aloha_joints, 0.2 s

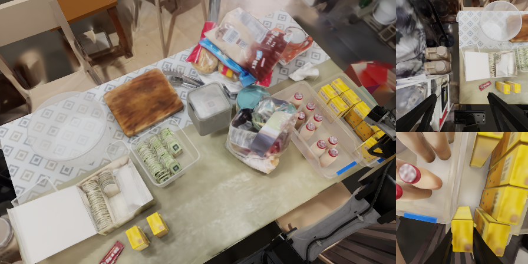R joints -83 126 108 -74 -19 -95, 108 -650 80, 33 8 -94, 19 -98 -1, 30. L joints 13 78 100 -84 6 12, 280 291 306, 47 1 -88, 1 -100 -1, 92. Camera 76 -56 828, 38 -21 -90, -48 -88 0
[0.232, 1.354, 1.744, -1.469, 0.112, 0.203, 1.00, -1.453, 2.192, 1.894, -1.299, -0.331, -1.656, 0.33]

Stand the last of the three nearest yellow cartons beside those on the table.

[0.232, 1.354, 1.744, -1.469, 0.112, 0.203, 1.00, -1.429, 2.117, 1.935, -1.345, -0.326, -1.573, 0.21]
